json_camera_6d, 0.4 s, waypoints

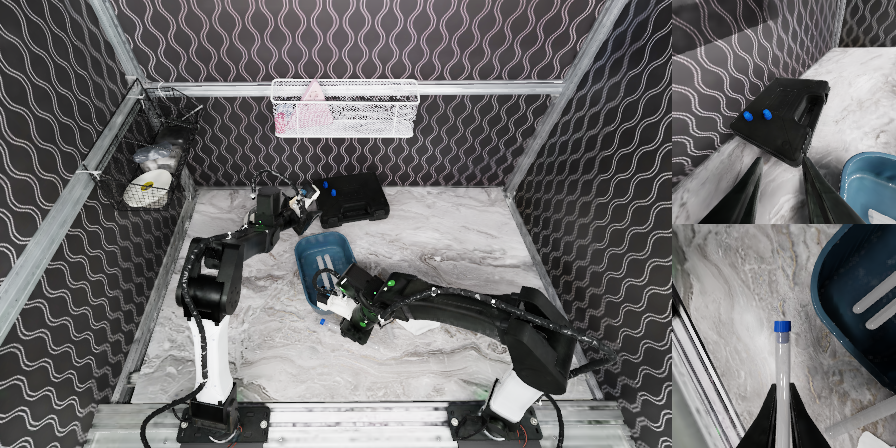R 26 262 824, -39 56 73, 43 -59 69, 13. L -67 -46 1012, 65 -29 70, 64 70 -30, 42. Camera 886, 0 -62 -78
{"right": {"position": [0.026, 0.262, 0.824], "rotation": [-0.816, -0.578, 0.009, 0.425, -0.589, 0.687], "gripper": 0.013}, "left": {"position": [-0.067, -0.046, 1.012], "rotation": [0.409, -0.649, -0.641, 0.640, 0.705, -0.305], "gripper": 0.042}}

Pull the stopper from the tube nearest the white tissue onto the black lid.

{"right": {"position": [0.026, 0.204, 0.813], "rotation": [-0.582, -0.746, 0.325, 0.574, -0.093, 0.814], "gripper": 0.000}, "left": {"position": [-0.113, 0.021, 0.931], "rotation": [0.598, -0.217, -0.772, 0.467, 0.877, 0.116], "gripper": 0.042}}
